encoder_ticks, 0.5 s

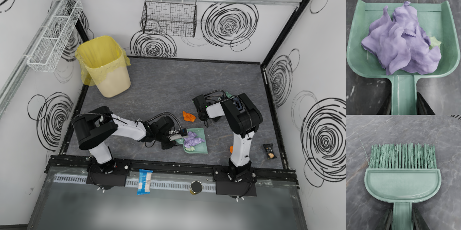R joints 29 112 49 -7 52 67, 362 -256 17, 56 -59 -58, -73 -68 0, 23. L joints -58 95 34 6 14 18, 147 -19 24, 8 -61 -79, -99 -14 1, 26. Camera -198 -13 945, 48 2 -88, 6 -100 1
2378,3325,2601,1964,2641,2805,23,1383,3128,2440,2116,2208,2252,26

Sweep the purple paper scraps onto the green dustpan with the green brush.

2376,3334,2581,2001,2672,2801,0,1381,3136,2437,2116,2200,2255,0
